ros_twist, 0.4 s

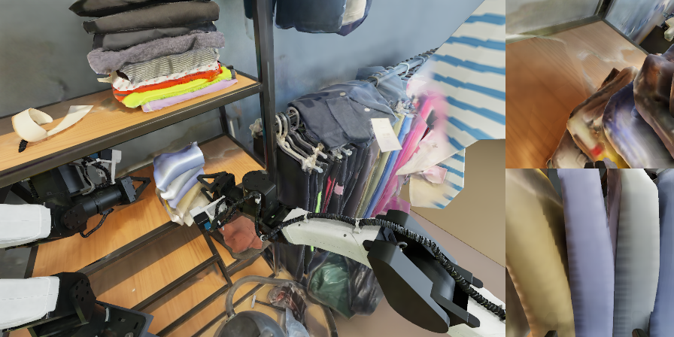R 334 284 85, 27 96 7, 2 -8 100, 45. L 312 451 101, 90 -19 -39, -5 -93 35, 2. Camera -4 25 477, 71 23 -67, 21 -97 -11

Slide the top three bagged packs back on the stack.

right_twist: {linear: {x: 0.000, y: 0.000, z: 0.000}, angular: {x: 0.00, y: 0.00, z: 0.00}}
right_gripper: {position: 0.046}
left_twist: {linear: {x: 0.003, y: -0.046, z: -0.002}, angular: {x: 0.00, y: 0.00, z: -0.14}}
left_gripper: {position: 0.001}
